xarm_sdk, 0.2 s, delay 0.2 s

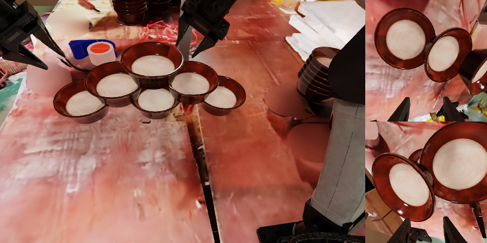R 396 -97 229, 16 40 -90, -39 -81 -43, 42. L 382 205 215, 14 -42 -90, 36 -82 44, 43. Camera -16 -14 465, 62 -13 -78, -13 -99 7
right.set_servo_cartesian([395.6, -96.5, 229.1, -154.4, 1.7, -24.8])
right.set_gripper_position(379)
left.set_servo_cartesian([382.2, 205.4, 214.6, 153.8, 2.0, 22.7])
left.set_gripper_position(388)

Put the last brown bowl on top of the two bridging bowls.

right.set_servo_cartesian([358.7, -135.9, 282.0, -157.2, -3.1, -16.8])
right.set_gripper_position(391)
left.set_servo_cartesian([382.2, 205.4, 214.7, 153.8, 2.0, 22.7])
left.set_gripper_position(390)
